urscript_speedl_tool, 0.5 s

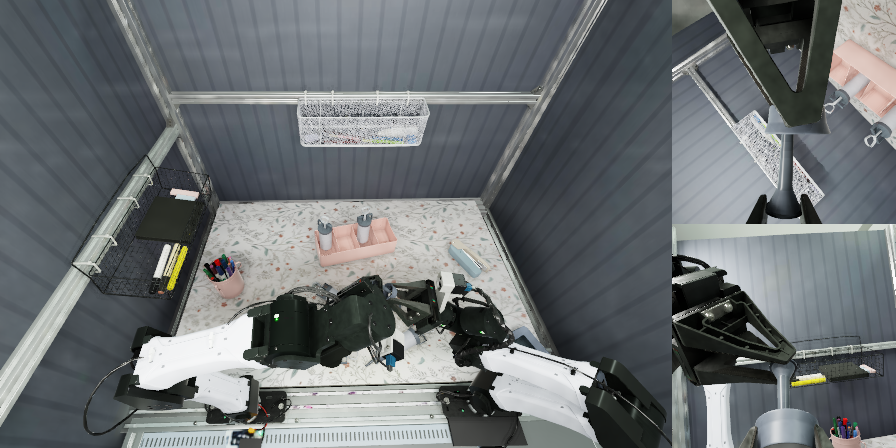R 116 545 272, -87 -49 11, 8 9 99, 31. L 71 501 271, 47 44 77, -65 76 -4, 19. Camera 900, 0 77 64, 100 0 0

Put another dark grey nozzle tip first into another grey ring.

speedl(in_tool([0.000, 0.000, 0.000, 0.00, -0.01, 0.00]), a=5) # right
rq_move(202) # right
speedl(in_tool([0.026, -0.002, 0.017, 0.00, 0.00, 0.00]), a=5) # left
rq_move(237) # left
